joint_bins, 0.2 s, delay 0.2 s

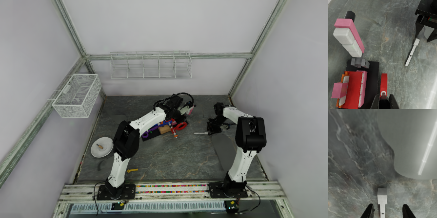R joints -1 114 80 -57 -12 87, 357 -281 39, -3 20 -98, -100 -2 3, 35. L joints -41 120 105 -35 13 19, 396 -87 165, 33 -58 -75, -89 -45 -4, 12. Camera -114 58 871, 64 -2 -77, -2 -100 1

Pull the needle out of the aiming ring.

128 128 129 127 128 127 99 128 128 128 128 128 128 0
